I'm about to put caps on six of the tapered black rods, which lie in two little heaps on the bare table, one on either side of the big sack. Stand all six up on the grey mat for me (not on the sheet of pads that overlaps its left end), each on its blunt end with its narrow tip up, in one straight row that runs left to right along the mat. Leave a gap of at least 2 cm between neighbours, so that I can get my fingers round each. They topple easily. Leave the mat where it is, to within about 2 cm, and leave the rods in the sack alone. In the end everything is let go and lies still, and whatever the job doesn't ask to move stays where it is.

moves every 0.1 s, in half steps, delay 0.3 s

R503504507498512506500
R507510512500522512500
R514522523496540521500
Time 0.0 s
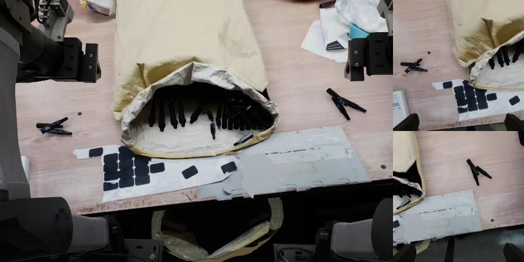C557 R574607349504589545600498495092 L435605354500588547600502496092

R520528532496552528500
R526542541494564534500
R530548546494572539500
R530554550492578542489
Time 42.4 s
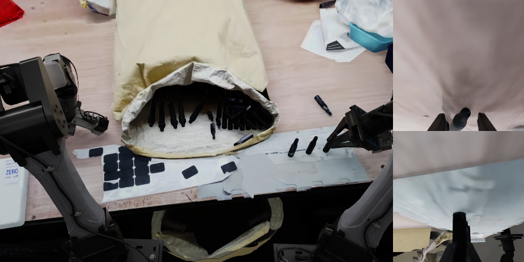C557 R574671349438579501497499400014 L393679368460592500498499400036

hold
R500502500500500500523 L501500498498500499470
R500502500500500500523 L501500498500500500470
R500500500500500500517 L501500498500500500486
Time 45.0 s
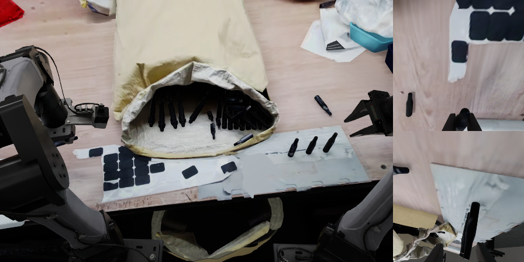C557 R584660354448585513521527406036 L415656347493600503521504402014

R530480576573446442500 L676472492520480451490
R528476578574446441500 L679470503521482449490
R526472581574446441500 L682468517526482445490
R524464584577446440500 L687462527529486440490
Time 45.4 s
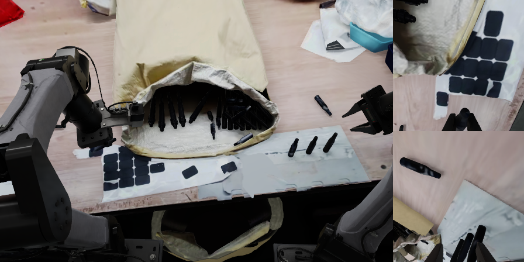C557 R585662360460588526549545425036 L441654343510599508526506404014

R525460587577446440500 L691456532531488437490
R520454587578446441500 L696448538531492430490
R516448589581444440500 L703438543534496425490
R510444587583444441495 L705430544533500419490
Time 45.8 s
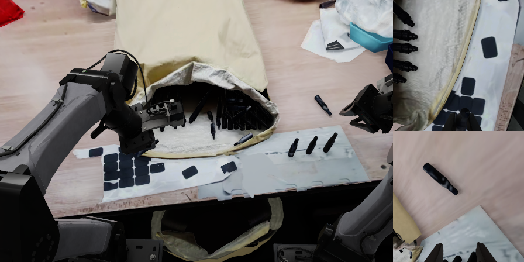C557 R586664365468586540573549452036 L468653341528595514529505404014

R508440588584444440495 L708422543534504415490
R504436586584444440500 L702422542531506415490
R501432584585444438500 L693424536528510416490
R497434574582448443500 L676426530526510419490
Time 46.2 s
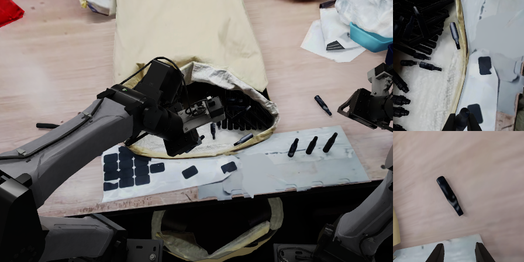C557 R587666371473580554590541484033 L496652343551583522530507405014

R492440564577454447500 L660426525525512421490
R490450553565462454500 L634436517524512430490
R488458545556466460500 L615444510522512436490
R490466538547474468500 L588454504519512445490
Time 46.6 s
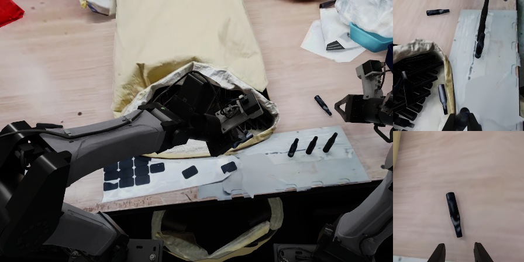C557 R586667376473568568596522515031 L521653345572565524529504404014

R488476530540478475500 L571460500516512453490
R488488519526486486500 L550464499513510461490
R485494512516490494500 L541470495512510467490
R492484516516494494500 L527478491508510477490
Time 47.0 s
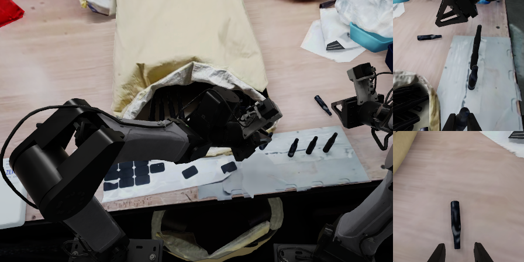C557 R585667378472560575595506531031 L535657346582551524527501404014

R496478521516494494500 L518486488505510484490
R497474524517494492500 L515474488507510485490
R498472525517494492500 L517466492508510484490
R498470525517494492500 L518460495509510482490
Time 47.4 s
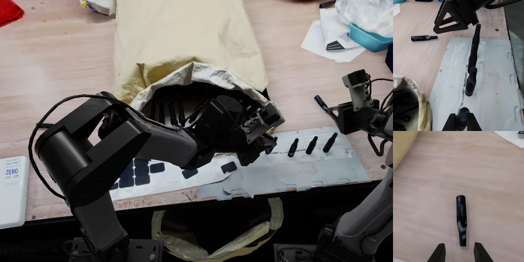C557 R583670376470560574594506533031 L538662346585548523527498404014

R498472525517496492500 L518460495509510482490
R501472524517496492500 L518458495509508482490
R503476521516498494500 L518458495509508482490
R505482515510498495500 L516460498511508483490
